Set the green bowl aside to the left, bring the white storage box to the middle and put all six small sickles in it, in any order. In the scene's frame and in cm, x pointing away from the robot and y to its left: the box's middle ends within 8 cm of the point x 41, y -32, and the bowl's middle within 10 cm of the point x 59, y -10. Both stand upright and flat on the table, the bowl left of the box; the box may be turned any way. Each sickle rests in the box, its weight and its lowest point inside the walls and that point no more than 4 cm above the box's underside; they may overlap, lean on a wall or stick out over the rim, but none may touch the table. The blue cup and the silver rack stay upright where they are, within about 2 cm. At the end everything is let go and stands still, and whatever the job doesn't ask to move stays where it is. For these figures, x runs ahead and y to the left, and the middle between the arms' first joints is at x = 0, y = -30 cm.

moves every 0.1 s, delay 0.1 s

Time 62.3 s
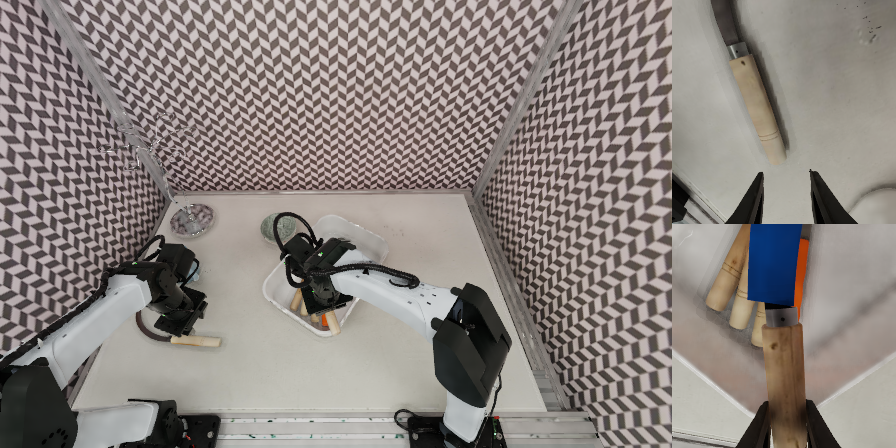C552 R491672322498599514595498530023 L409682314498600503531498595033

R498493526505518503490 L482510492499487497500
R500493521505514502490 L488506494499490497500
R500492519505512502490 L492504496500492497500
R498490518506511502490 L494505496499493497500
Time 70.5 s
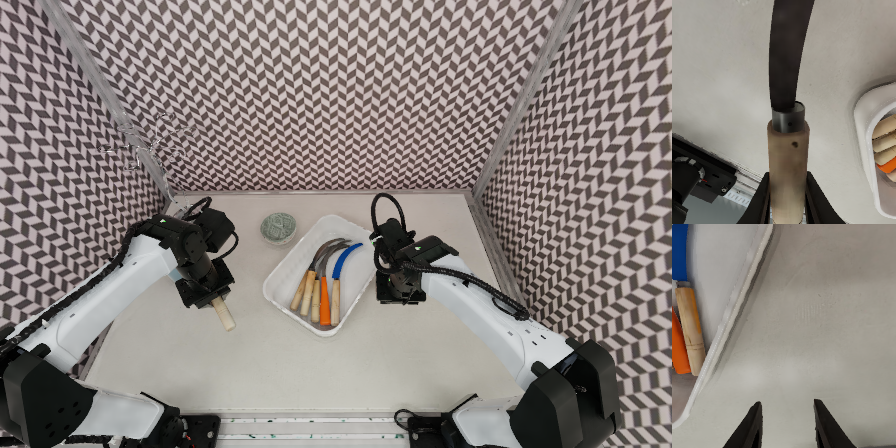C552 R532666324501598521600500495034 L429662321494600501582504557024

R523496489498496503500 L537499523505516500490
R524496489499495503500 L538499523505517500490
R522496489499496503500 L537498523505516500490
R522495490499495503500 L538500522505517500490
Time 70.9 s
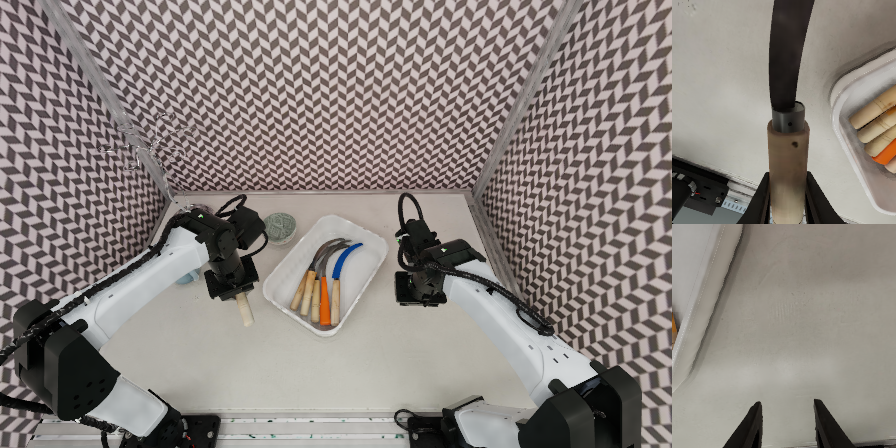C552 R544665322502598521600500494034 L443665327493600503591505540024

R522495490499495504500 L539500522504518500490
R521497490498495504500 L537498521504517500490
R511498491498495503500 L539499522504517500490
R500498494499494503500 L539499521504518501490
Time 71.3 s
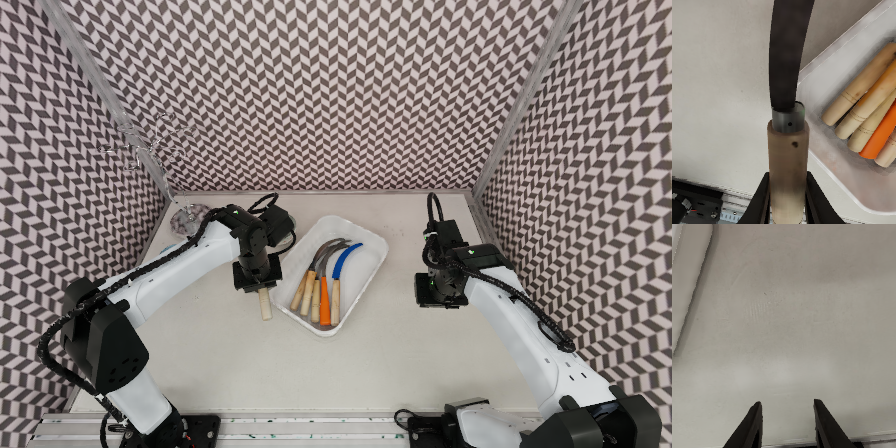C552 R553664321502598520600499494034 L454668332492600504597506524024

R494498495499495504500 L536499520503517501490
R493498495499496504500 L537500518503518501490
R493498495499497504500 L535500516502518502490
R493498496500498504500 L533499515502517502490
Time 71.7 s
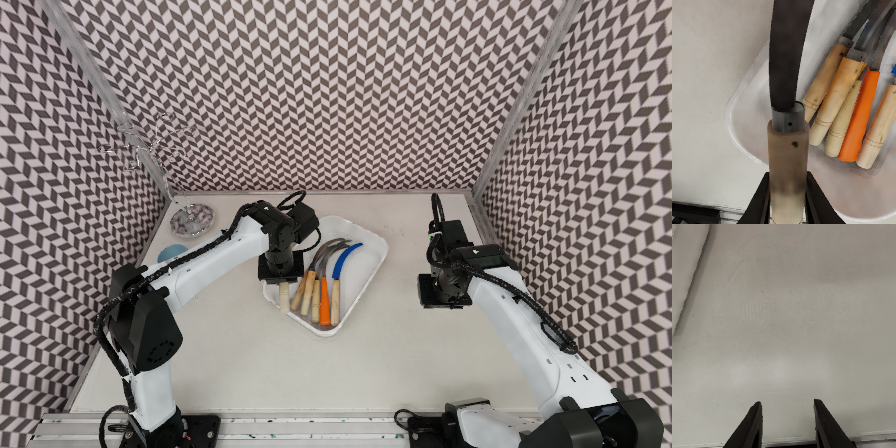C552 R553664320501598519600500497034 L466670338492599507599507507024

R495498497500499503500 L523497510501513502490
R497498498 L517496507501511502490
R498500499 L514495506501509502490
L515495507501509502490
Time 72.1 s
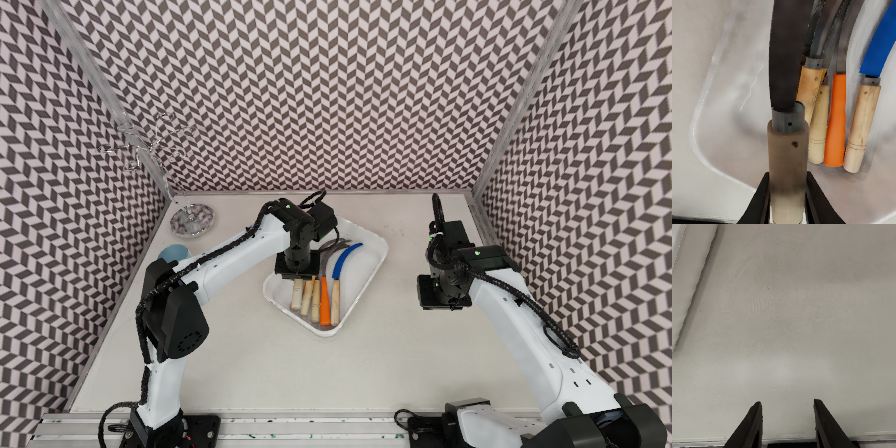C552 R551664320498598519600502498034 L473672341492599508600509496024

L515496506501508501490
L512496504501507501490
L510495503501506501490
L510495504501506501490
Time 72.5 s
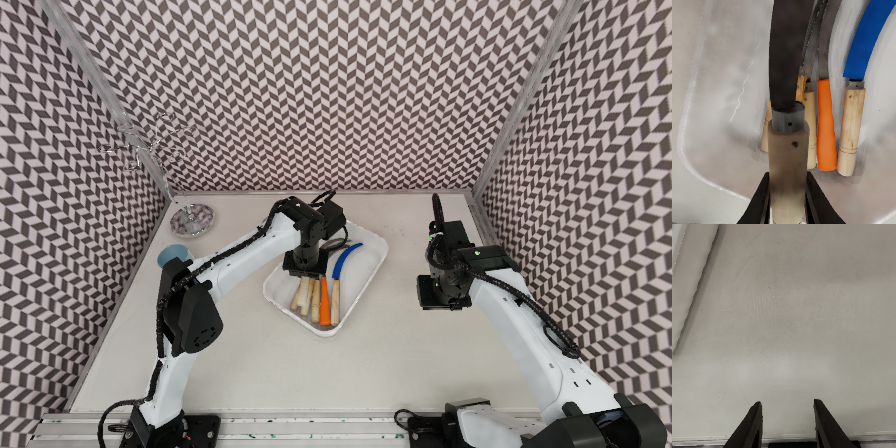C552 R551664320498598519600502498034 L477673342491599509599510490024

L511495504501506501490
L510496503501506501490
L508495502501505501490
L505494501501503500490
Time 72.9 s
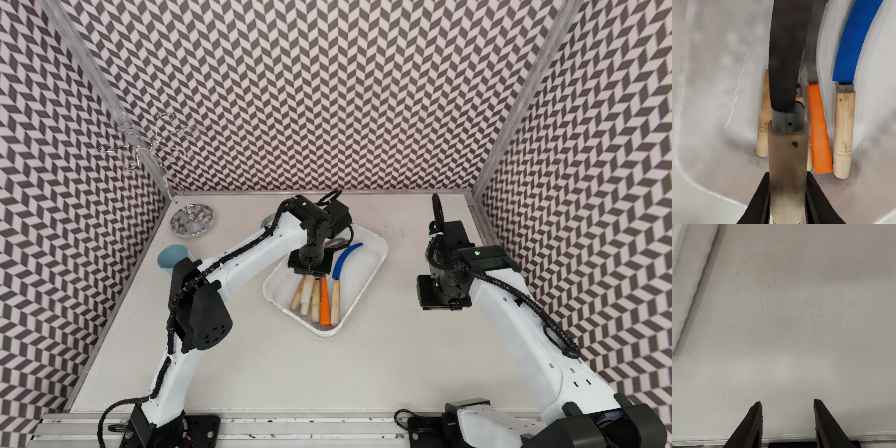C552 R551664320498598519600502498034 L480673344491599509598511485024

L503493501
L502493501
L502493501
L502493501
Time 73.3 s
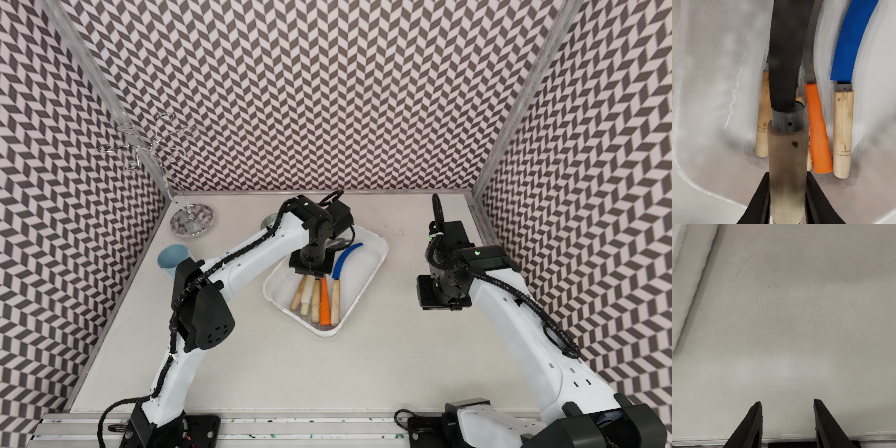C552 R551664320498598519600502498034 L480673344491599509598511484024

L502494501
L502496500
L501498500
hold
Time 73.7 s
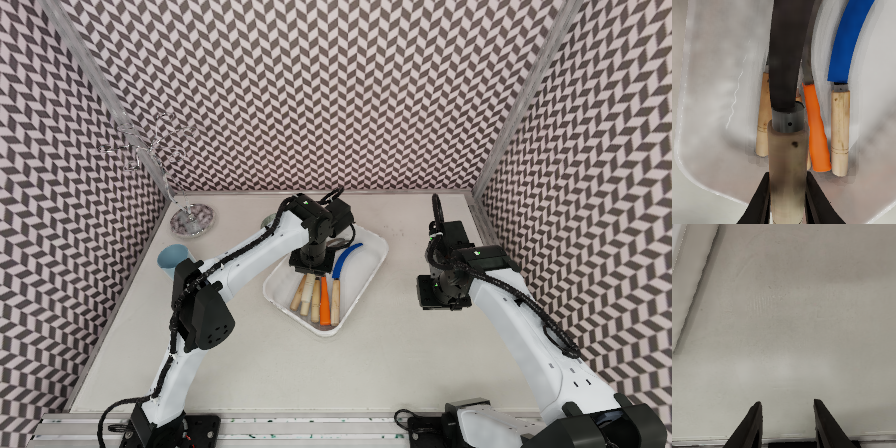C552 R551664320498598519600502498034 L481672344491599510598510483024

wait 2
L500514500499500501490
L500526500
L500528500
L501529500498500501490
L503524503
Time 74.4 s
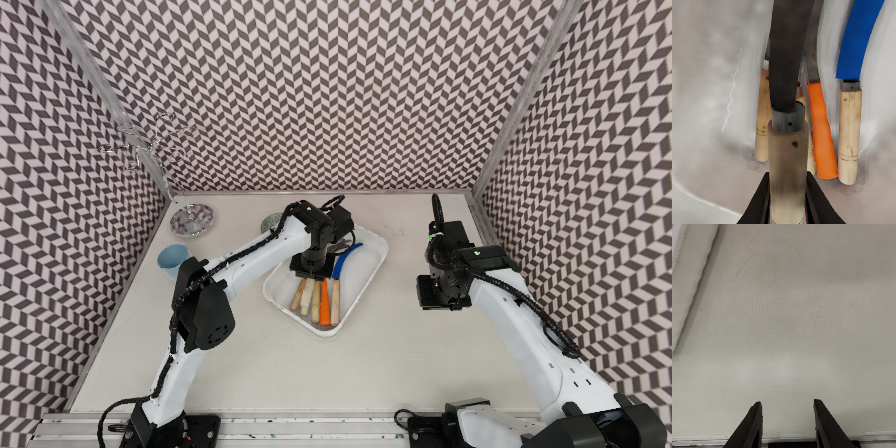C552 R551664320498598519600502498034 L480678343489599508598512483024

L503525503500500500490
L501526501
L501523501499500501490
L501519501
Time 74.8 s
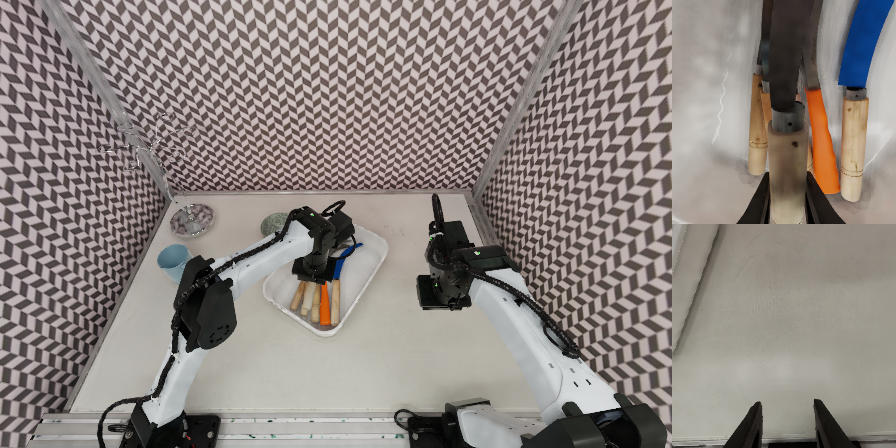C552 R551664320498598519600502498034 L481684344489599508598513483024

L500517500
L499517499
L499518499498500501490
L499517499
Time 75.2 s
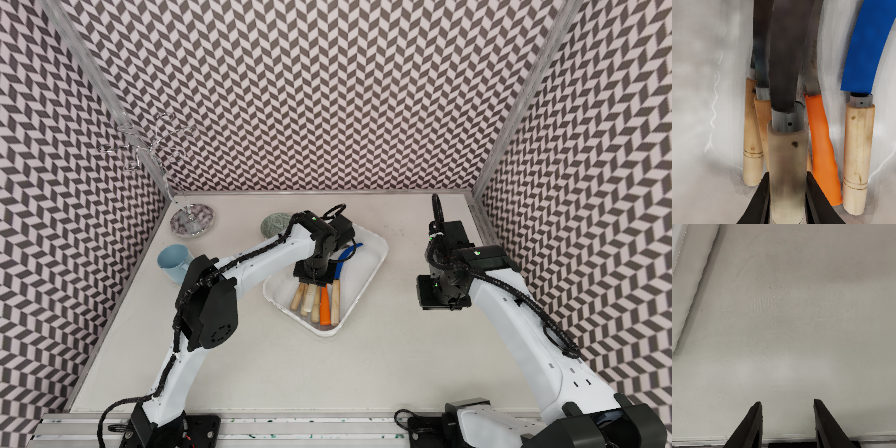C552 R551664320498598519600503498034 L481687344488599507598513483024

L500514499
L499510499
L498508498
L498508498
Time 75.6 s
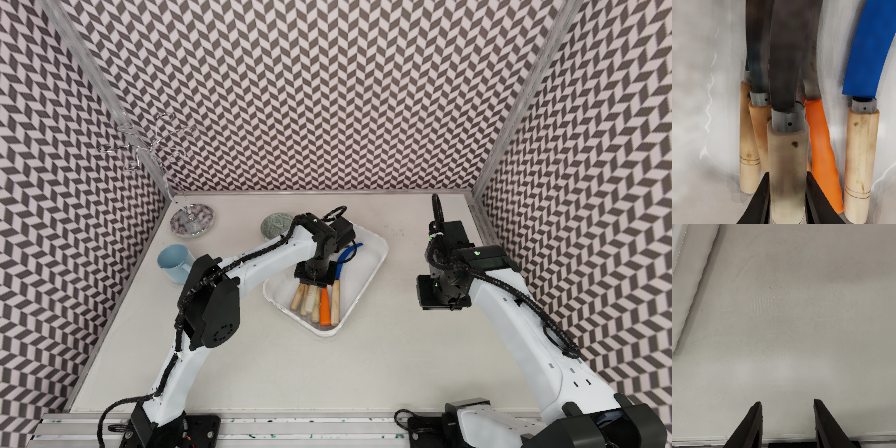C552 R551664320498598519600503498034 L481688344488599507598513482024

L498508498
L498508498
L498507498
L499505499
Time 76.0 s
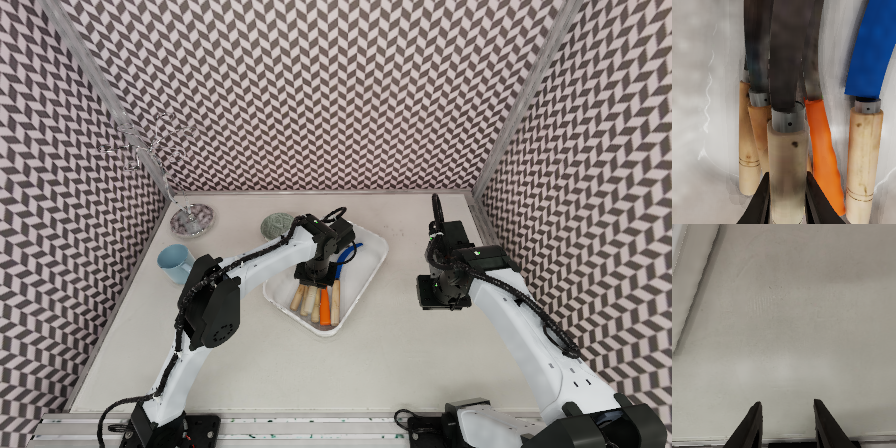C552 R551664320498598519600503498034 L481690344488599507598513482024

L500503500
hold
hold
hold
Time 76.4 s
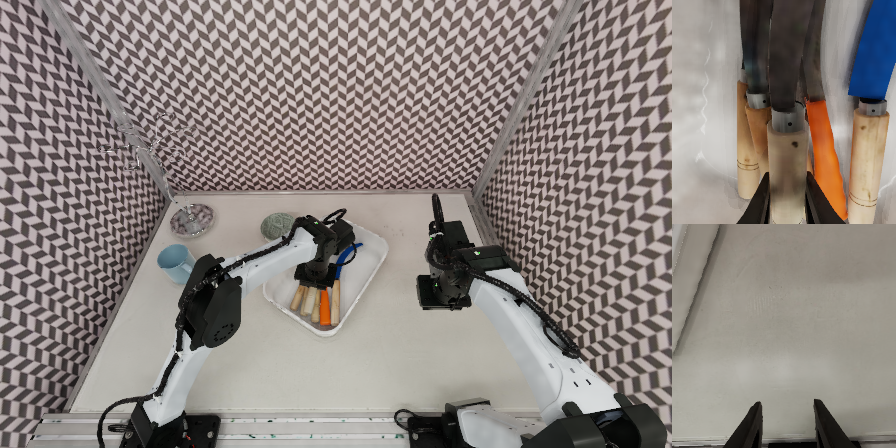C552 R551664320498598519600503498034 L481690344488599507597513482024

hold
L500499499500500500514
L500499499500500500511
L500499499500500500509
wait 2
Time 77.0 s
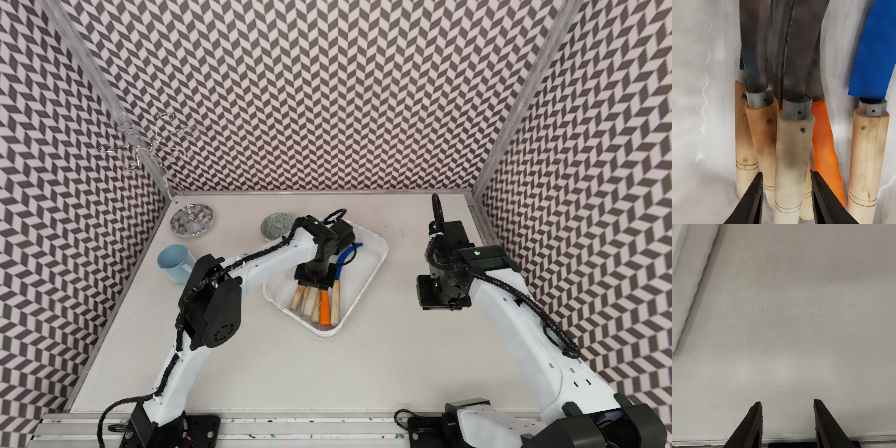C552 R551664320498598519600503498034 L481690344488599507597513482034

hold
L501488499
L503476498
L491465493501500497500
L478459489502500495500
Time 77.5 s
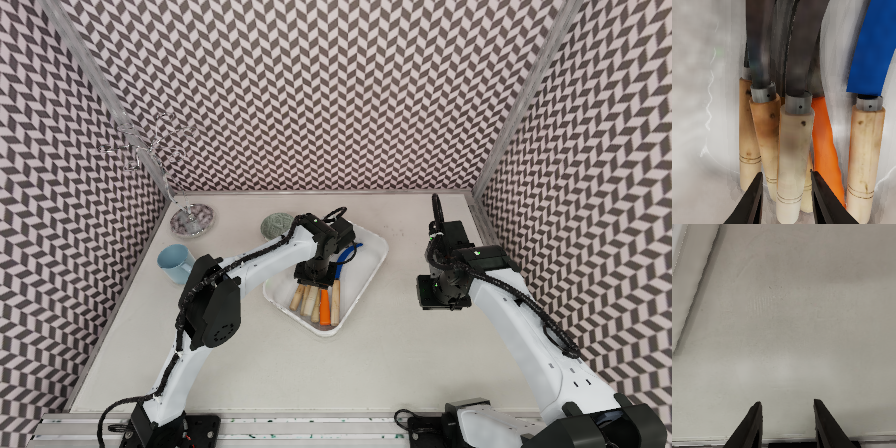C552 R551664320498598519600503498034 L481687344488599507598513482034

L463458482503500492500
L460451486507500487500
L461450492510501484500
L464455494510502483500
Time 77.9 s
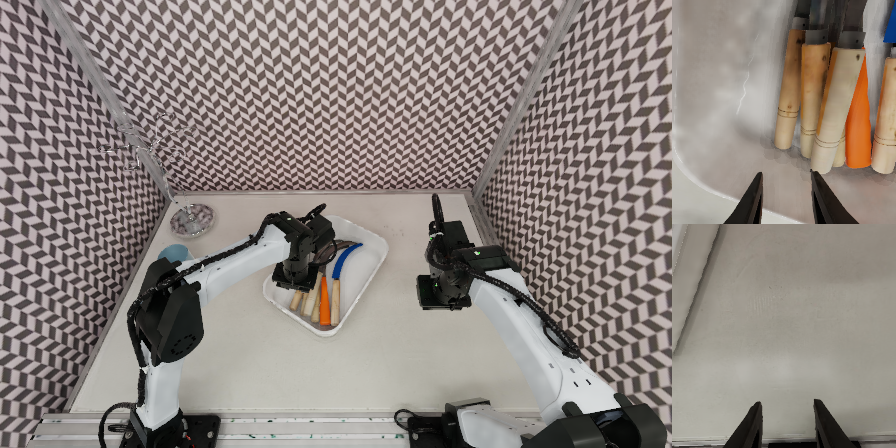C552 R551664320498598519600503498034 L466676336493600507598508483034

L466461493510503484500
L465465491509503485500
L479474495507503488500
L494482500506503492500
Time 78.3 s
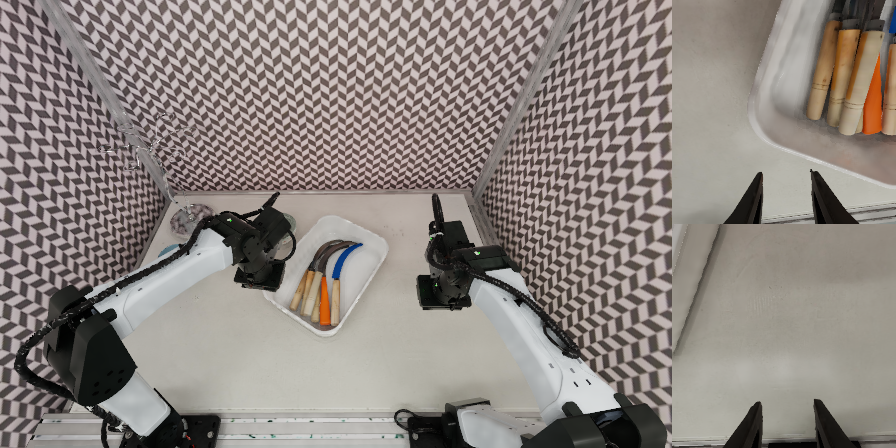C552 R551664320498598519600503498034 L454666332504599513599498484034

L504491503504503495500
L506496502502503497500
L505496502502502497500
L505496502502501497500
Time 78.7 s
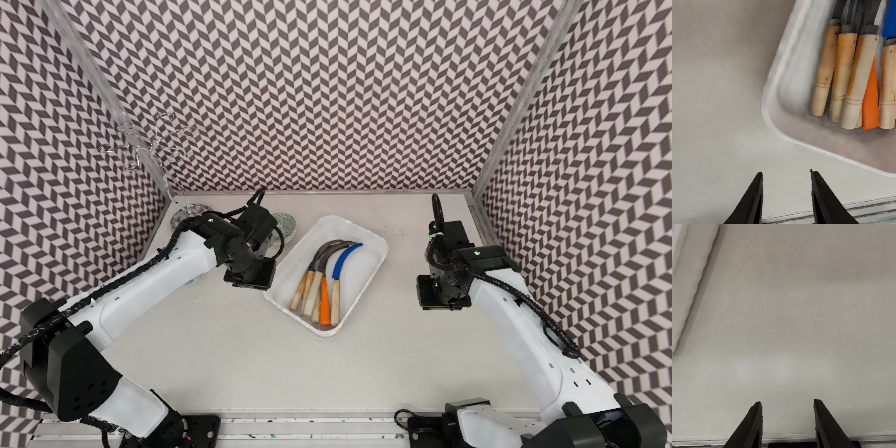C552 R551664320498598519600503498034 L452664332508599515598495483034

L504496502502501498500
L503496501
L502497500
L501497500
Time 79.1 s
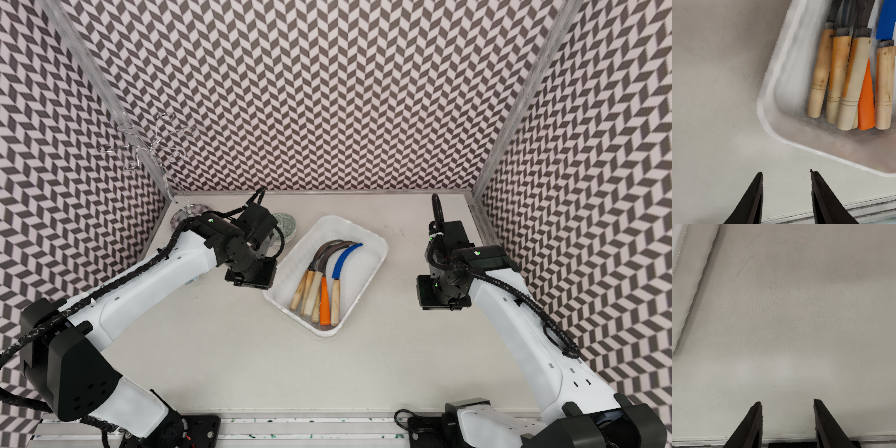C552 R551664320498598519600503498034 L453664333509598516598494482034

L501497500
L500497500
L500498500
hold
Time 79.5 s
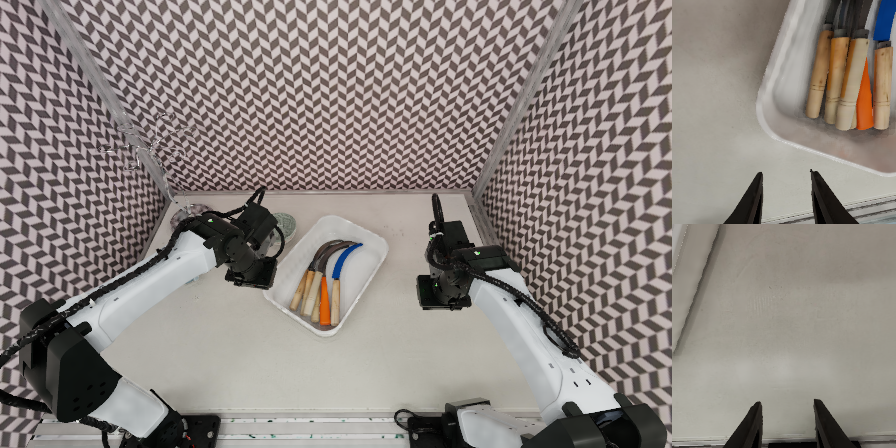C552 R551664320498598519600503498034 L453663333510598517598493482034

hold
hold
hold
hold
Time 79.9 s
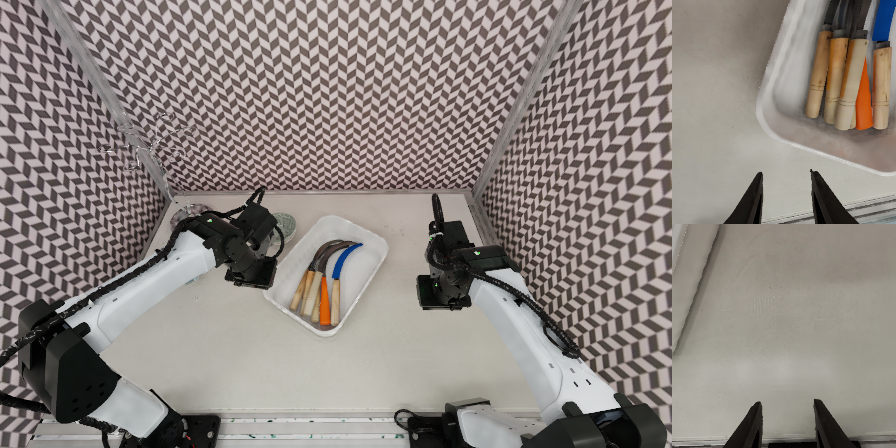C552 R551664320498598519600503498034 L453663333510598517598493482034

hold
hold
hold
hold
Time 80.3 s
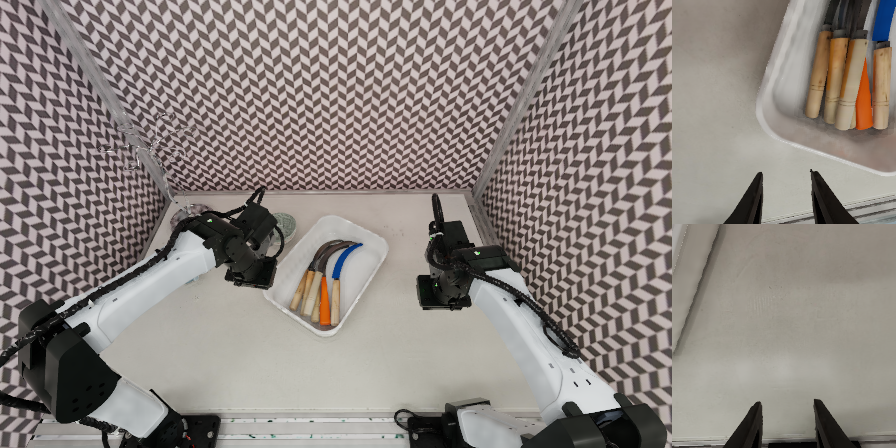C552 R551664320498598519600503498034 L453663333510598517598493482034

hold
hold
hold
hold
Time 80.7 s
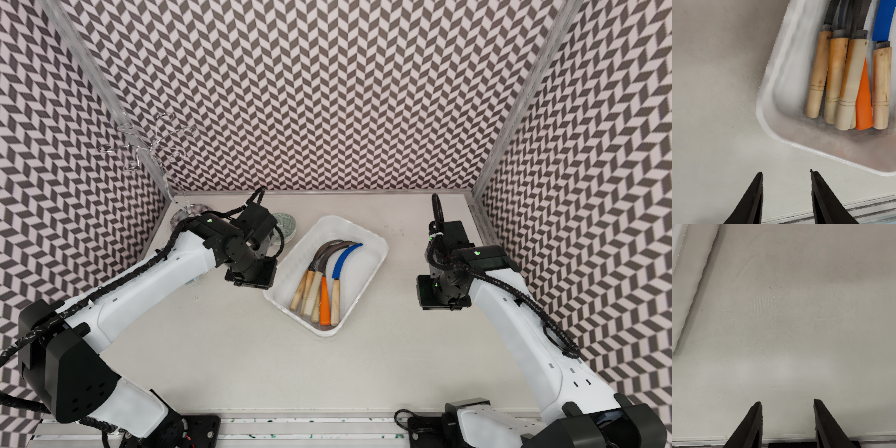C552 R551664320498598519600503498034 L453663333510598517598493482034

done
